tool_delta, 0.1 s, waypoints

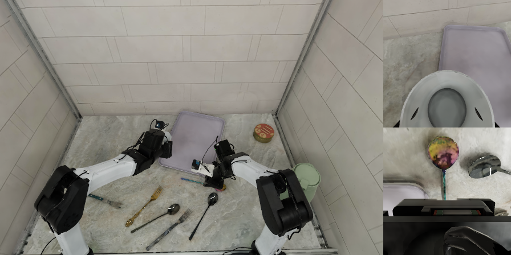R 62 843 415, -48 87 11, -27 -2 -96, 33. L -127 752 553, 18 59 79, 97 0 -22, 63. Camera 889, 0 76 65, 100 0 0

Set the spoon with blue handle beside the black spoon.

R513498525501500499501 L543562570487499510489
